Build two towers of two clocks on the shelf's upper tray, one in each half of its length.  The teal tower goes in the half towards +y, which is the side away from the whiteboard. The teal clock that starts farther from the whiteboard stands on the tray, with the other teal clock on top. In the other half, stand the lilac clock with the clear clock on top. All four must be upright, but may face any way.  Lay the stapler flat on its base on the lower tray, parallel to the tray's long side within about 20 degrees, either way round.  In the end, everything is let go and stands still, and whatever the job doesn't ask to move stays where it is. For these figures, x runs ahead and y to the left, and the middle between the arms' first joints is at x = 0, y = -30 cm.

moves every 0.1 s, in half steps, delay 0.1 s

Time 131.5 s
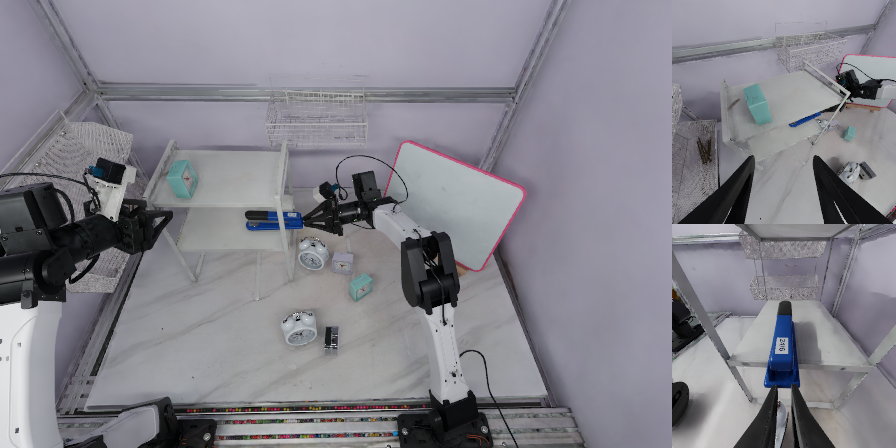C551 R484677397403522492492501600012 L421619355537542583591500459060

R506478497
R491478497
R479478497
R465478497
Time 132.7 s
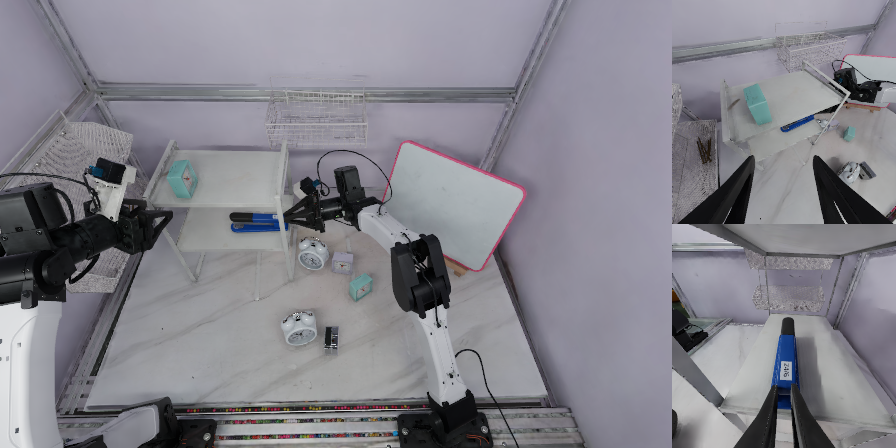C551 R471671395402519490489498599012 L421619355537542583591500459060

R494526517497508494500
R494526517497508494500
R496524515497508494500
R496524515497508494500
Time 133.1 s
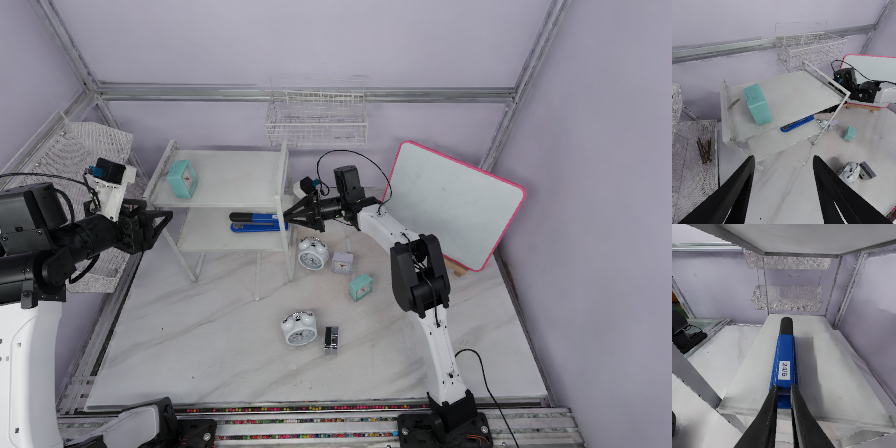C551 R471671395402519490490499599012 L421619355537542583591500459060

R496524515497508494500
R496524515497508494500
R496524513497508494500
R496526513497508494500
R496526513497508494500
R496526513497506494500
R496526513497506494500
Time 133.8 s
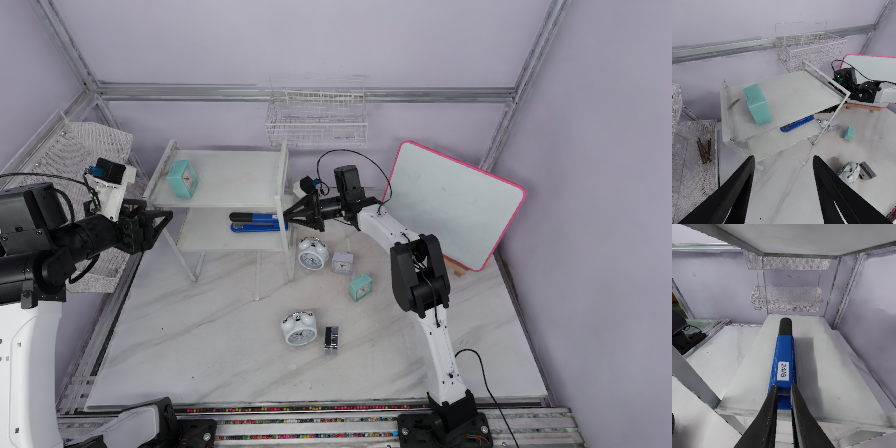C551 R471671396402519491490498599012 L421619355537542583591500459060

R496526513495506495500
R496526513497506494500
R496526511497506494500
R498526512497506494500
R496526511497506494500
R498526512497506494500
R496526511497506494500
R496526511497506494500
R498526512497506494500
R498526510497506494500
R496526511497506494500
R510526513497506494500 L518514501498504500518
R522526513497506494500 L535526503494508501518
R548526513495508495500 L566550508490514503510
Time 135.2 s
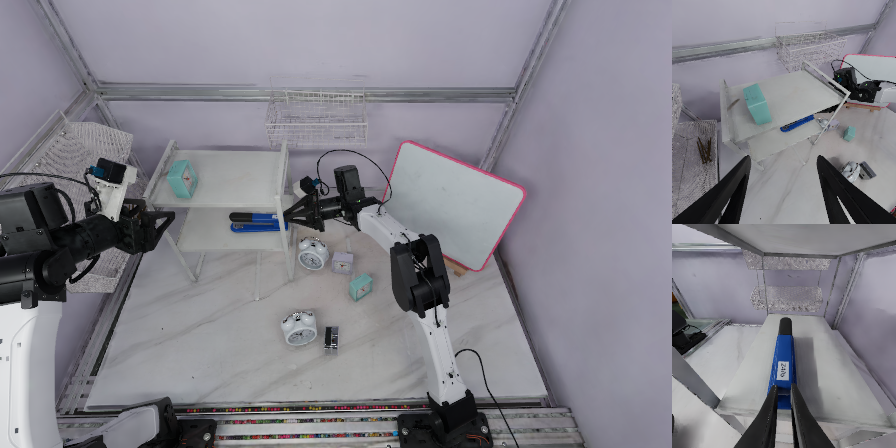C551 R471671396402519491490498599012 L423620355538543582591500458073

R568526510495508493500 L583566512488516504500
R606522506495516493500 L597578514486516504500
R629502499497520494500 L600578517489514506500
R644482487501524496500 L600574519491512505500
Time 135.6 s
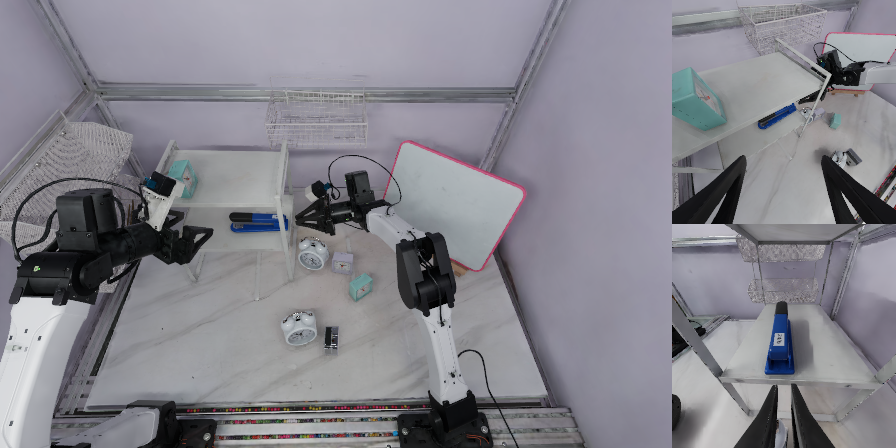C551 R481677397402521494495503600012 L439631356547551572584498446078

R645466484508526497500 L597576524491510505500
R644470478508528499500 L596578522491508505500
R642480477506528497500 L596576520491508505500
R642490477504530497500 L597574514493508505500
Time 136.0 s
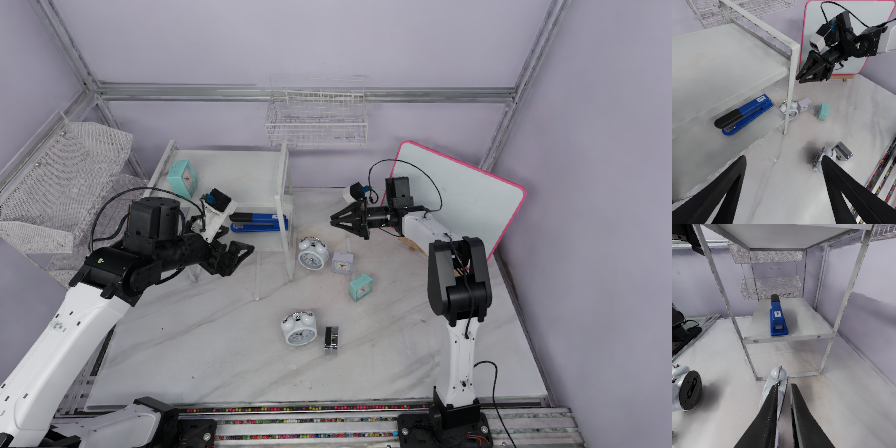C551 R505674395403522509509503600012 L457645356553559561577497436078

R640492479506530497500 L597574514493508505500
R642494473504532497500 L599578511495506505500
R641492471504532499500 L599580511495506505500
R631494468502530500500 L597582514494506503500
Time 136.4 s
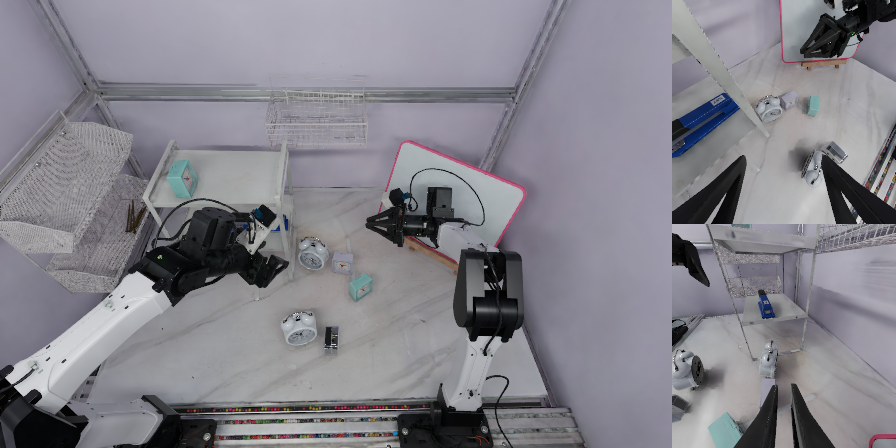C551 R529673393406522526527501596012 L474658356554565552571497430078

R619494468502528500500 L593582516494506503500
R595498470500524500500 L594586518494506501500
R578500470498520500500 L596588518496506501500
R553502476498514500500 L600594519496506501500
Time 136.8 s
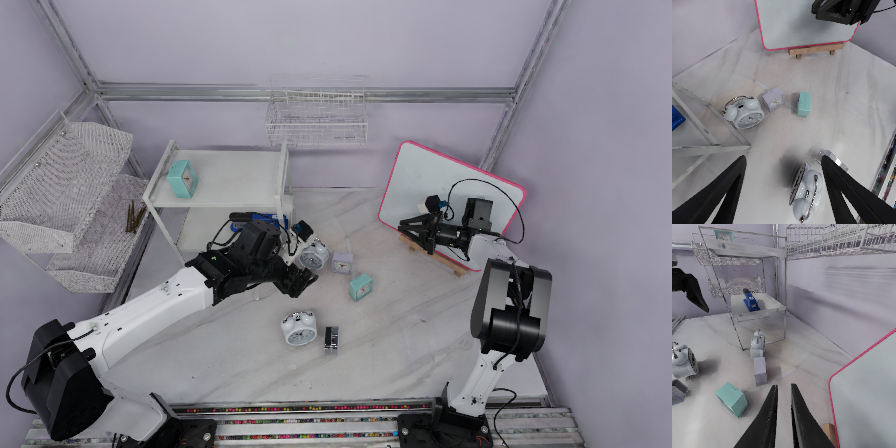C551 R549672390412521542542499591012 L490673357555570545567496426078

R539502478498510500500 L603598523496508501500
R519502481496506501500 L597588526496508501500
R508502485 L593570529500506498500
R502500486 L579544527503504495500
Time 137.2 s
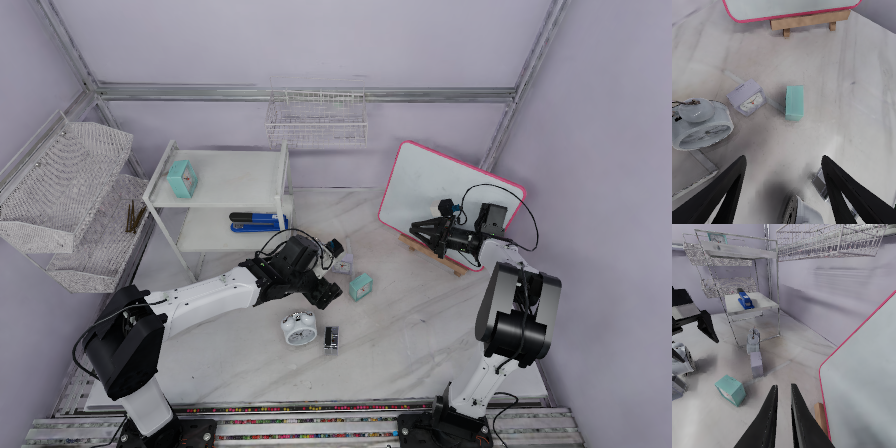C551 R555672388414520546547499588012 L504692359554576537562494422078

R502502486 L566532522503504493500
R502502486 L547522519503502495500
R502502488 L533518517
R502502488 L520508511
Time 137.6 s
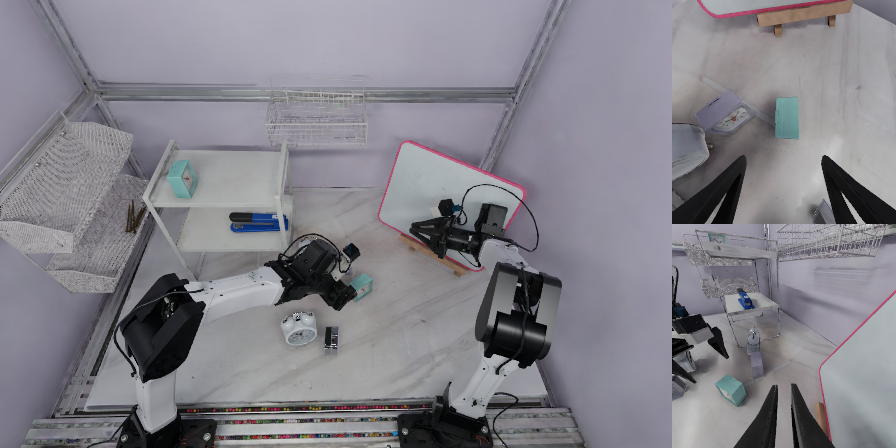C551 R555672388414520546547499588012 L513699361555576536560494420078

R502500488 L515502506
R502500488 L511498504
R502500488 L511498504
R502500488 L509500503
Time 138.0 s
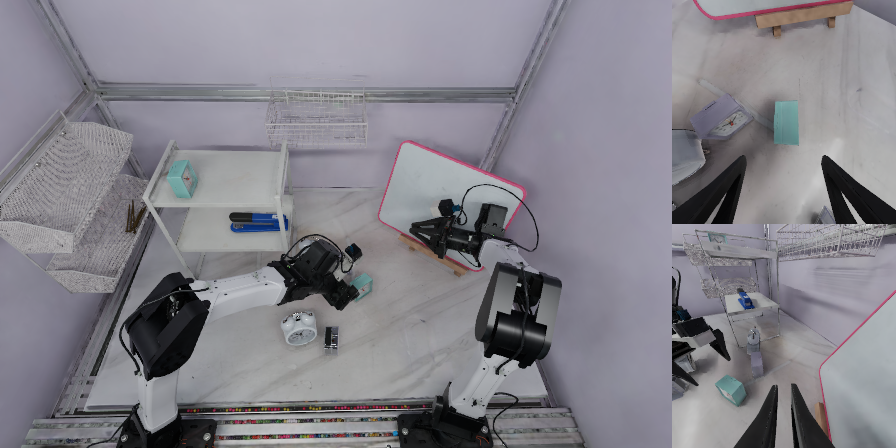C551 R555672388414520546547499588012 L514699362555575536560494420078

R502500488 L509500503
R502502490 L509502503
R503502493 L509502503
R504506497 L509502503
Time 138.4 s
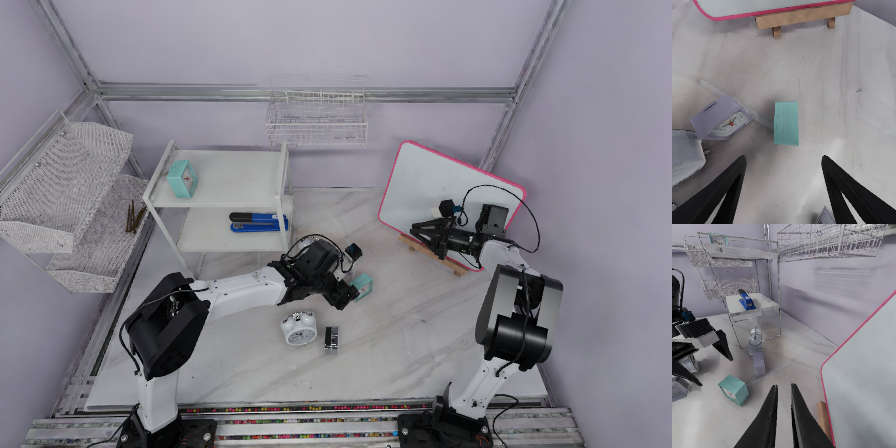C551 R555671387414520546547500588012 L514699362555575536560494420078

R502506500 L509502503
R502506500 L509502503
R502504500 L507502503
R502504500 L504502501
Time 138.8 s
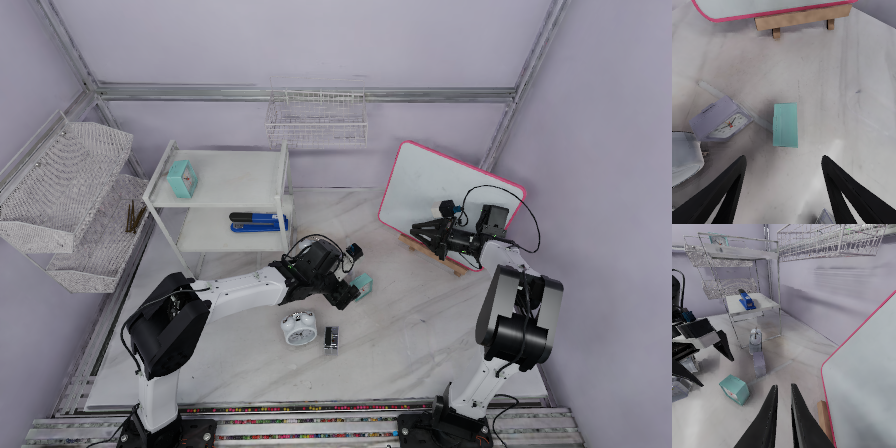C551 R555671387414521546547500588012 L515699362556575536560494420078

R502504500
R502504500
R502504500
R502504500
R502504500
R502504500
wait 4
L511514506
L522526511
L531544518
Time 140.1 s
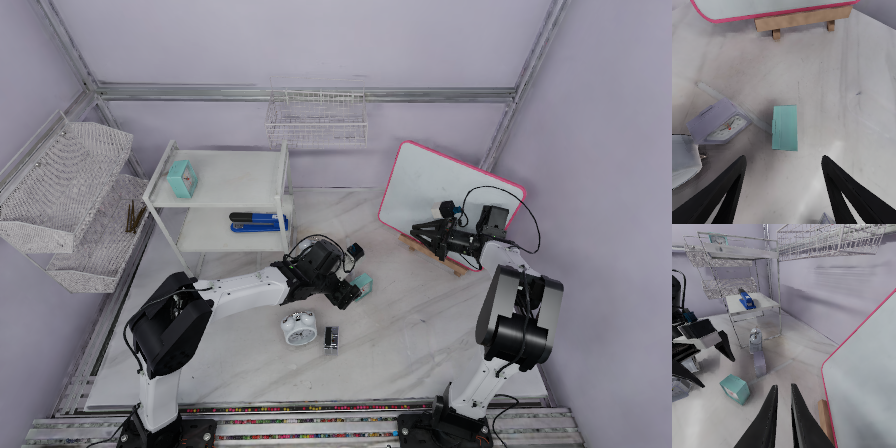C551 R555672386414521546547500588012 L516700363556574537560494420078

L534556521
L532552522
L530542522
L522524515
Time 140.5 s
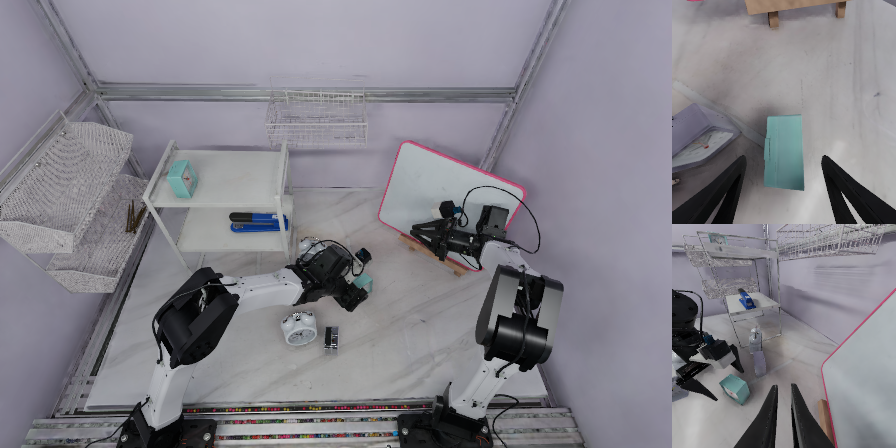C551 R555672387414521546547500588012 L521710366555576535560494420078

L518512511
L509502509501500496460
L505500505500500498460
L500500502500500498460
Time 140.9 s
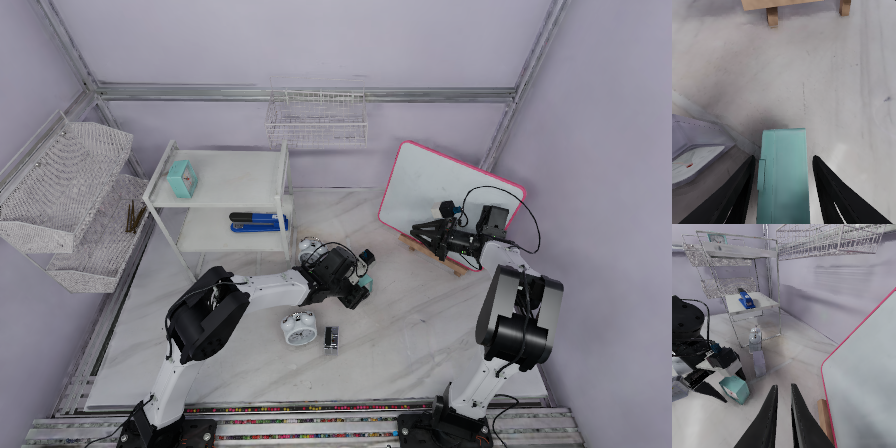C551 R555672387414521547548500588012 L524713367556575536560494420049

L498502502500500500461
L496504501500500500469
L498504500500500500469
L496504501500500500470
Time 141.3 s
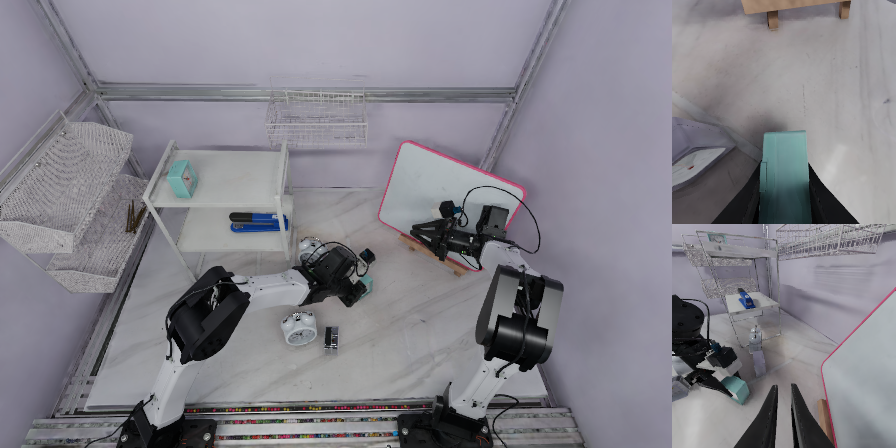C551 R555672387414521547548500588012 L524712368556574537560494420031

L496480503
L496456503502500498490
L472430500502498498490
L445408498503494495490
L412394491503492495490
L383396489503488495490
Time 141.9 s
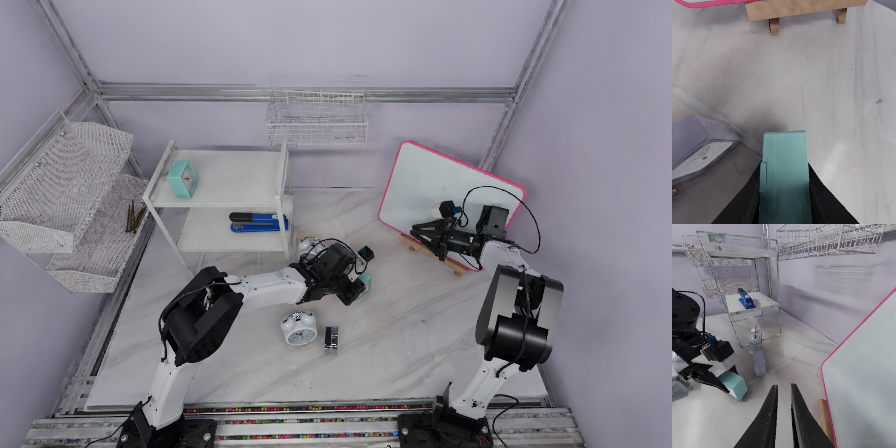C551 R555672387414521547548500588012 L521707367556574537561494421031

L373414487502488498490
L373436479500490500490
L376450470498492502490
L379454463498494502490
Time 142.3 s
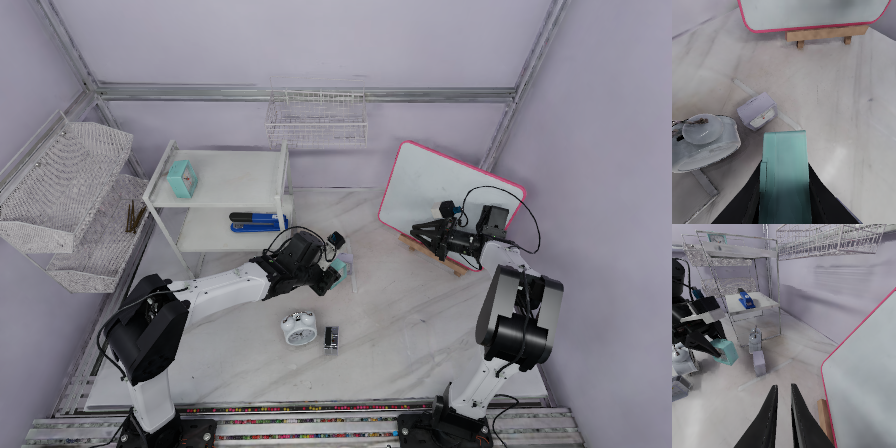C551 R555672387414521547548500588012 L503693367554572544568494427031

L379460451498494502490
L380468441500494500490
L383488433500492500490
L386504430500490500490
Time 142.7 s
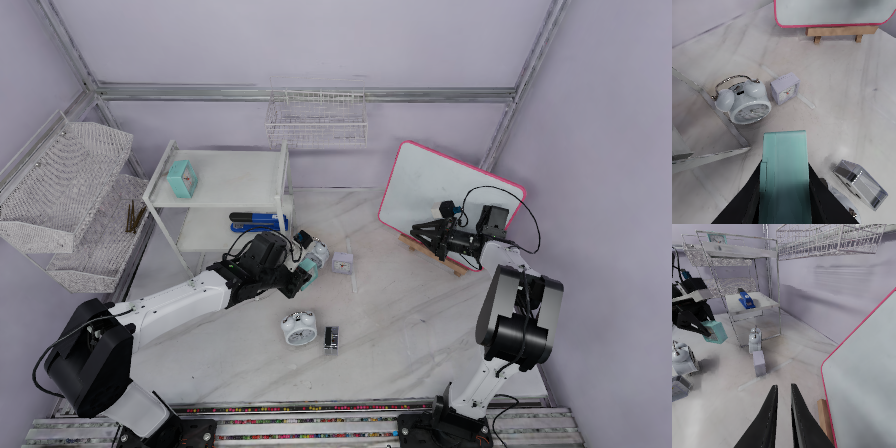C551 R555672387414521547548500588012 L484687362550572548574494433031

L392532452500484500490
L395552471498480500490
L407572502500476500490
L422578522502474498490
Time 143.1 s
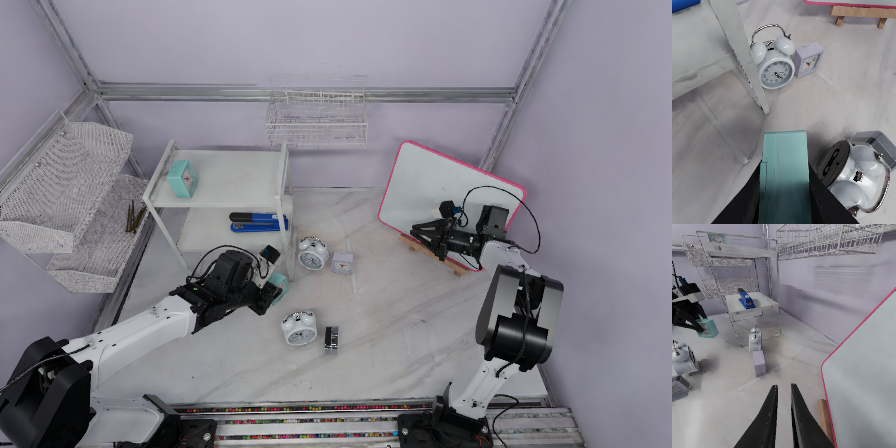C551 R555672387414521547548500588012 L466694355543574552581494441031

L450570528506480497490
L468568527506486497490
L482556517506492497490
L490544512508494497490
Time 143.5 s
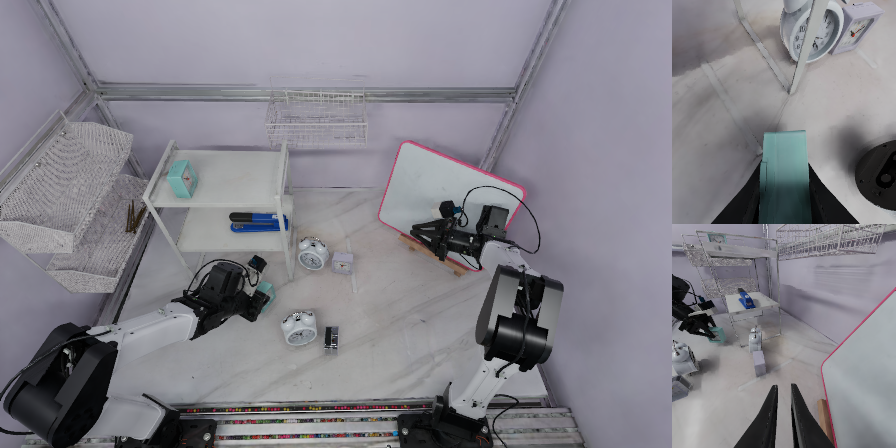C551 R555672387414521547548500588012 L457708357537576553586494450032

L493530507508496497490
L492526503506498497490
L492518499504498497529
L491516493500498500529
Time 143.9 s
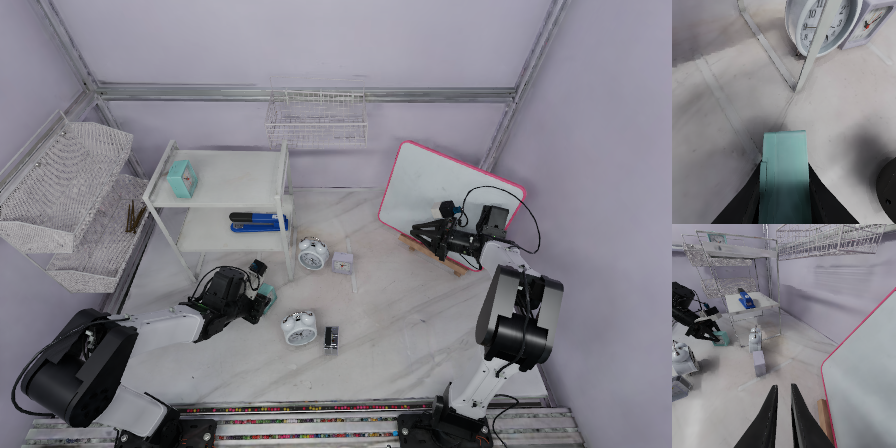C551 R555672387414521547548500588012 L457713359537574556587494450033

L488516488496498501525
L488512490
L488510490
L488512490
L488508490504498497500
L488504490511498492500
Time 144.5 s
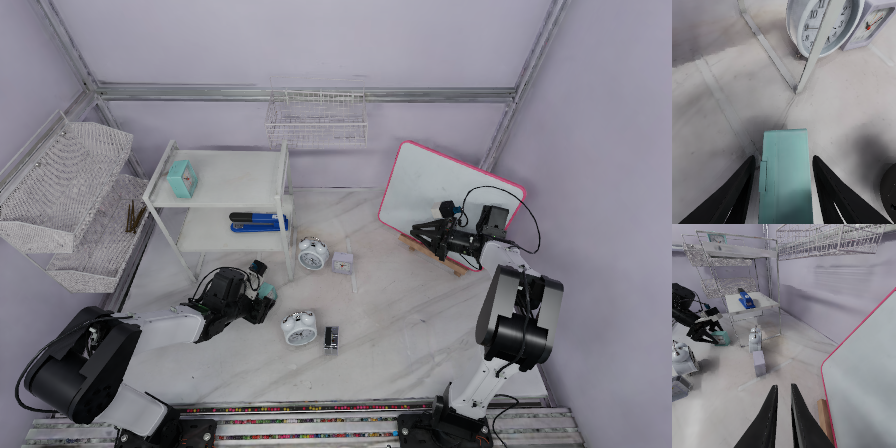C551 R555672387414521547548500588012 L458713359538573557587494451059

L488504490522496487500
L491496495530496481500
L496486503535496479500
L500480510539496478500
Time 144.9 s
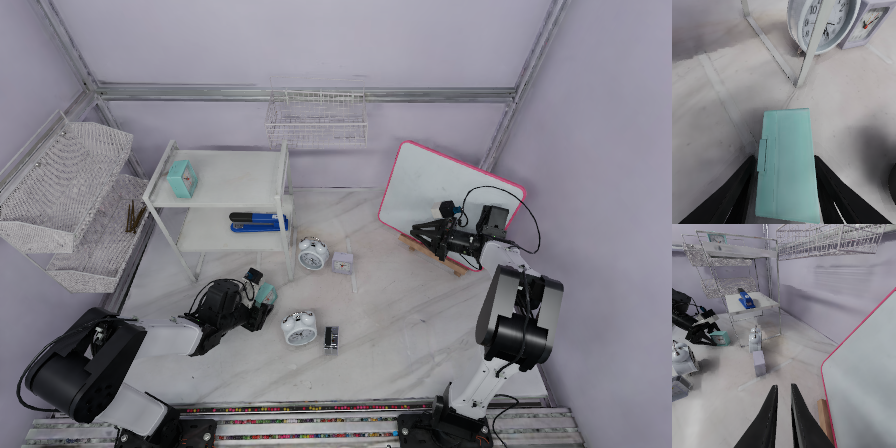C551 R555672387414521547548500588012 L456716357540567563587494451059

L502474512537498480500
L502470512536498481500
L502466512532498483500
L500468510526498486500
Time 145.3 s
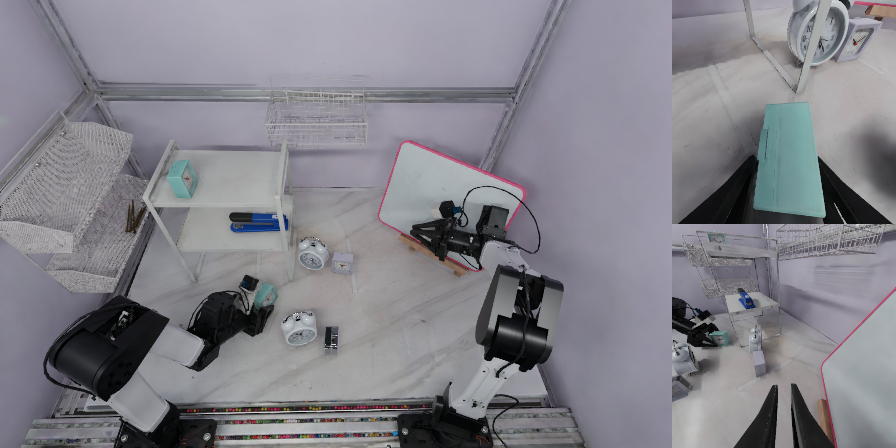C551 R555672387414521547548500588012 L456717357544555571587494451059

L497474505519498491500
L496478501511500494500
L493488497506500497500
L493496493
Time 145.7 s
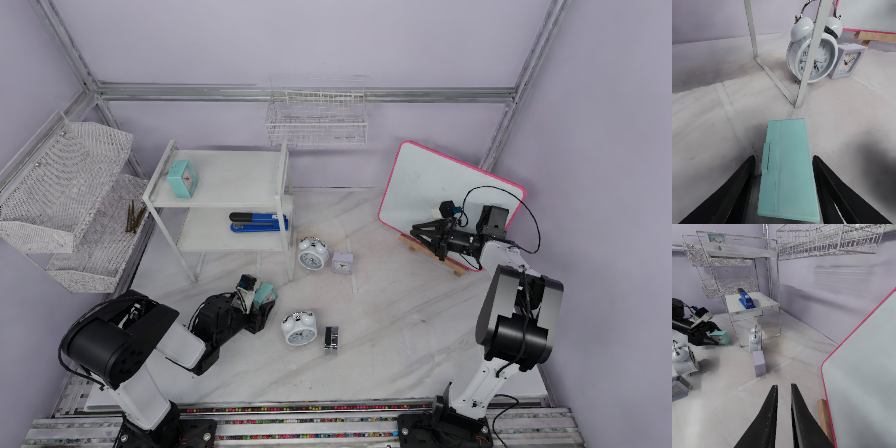C551 R555672387414521547548500588012 L457713359546547576587494451059

L493496493
L493498491
L493498491
L493498491
L493498491
L493498491
L493498491
L493498493
